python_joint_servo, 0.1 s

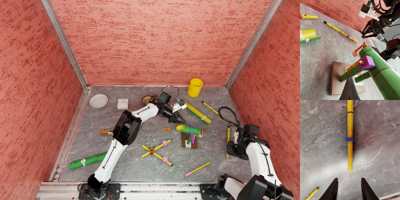R joints -28 62 38 -53 -1 -7, 179 -397 74, 21 -10 -97, -36 -93 2, 34. L joints -37 143 114 -25 69 17, 350 -150 104, -39 -87 -30, -82 18 54, 0. Camera -116 61 883, 63 -1 -77, 0 -100 1
right.servo_j([-0.485, 1.080, 0.671, -0.927, -0.023, -0.121])
right.gripper.move(0.034)
left.servo_j([-0.642, 2.494, 1.992, -0.431, 1.202, 0.294])
left.gripper.move(0.000)

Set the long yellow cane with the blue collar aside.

right.servo_j([-0.489, 1.091, 0.666, -0.914, -0.017, -0.119])
